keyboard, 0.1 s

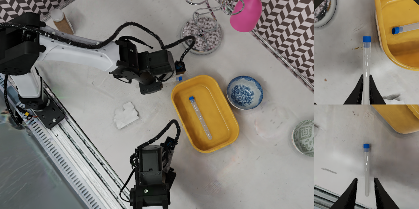R 7 849 13, 11 96 26, 92 0 -40, 38. L -1 849 293, 31 95 10, 19 4 -98, 13. Camera 900, 0 97 25, 100 0 0

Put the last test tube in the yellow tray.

R> f4 s1 L> x13
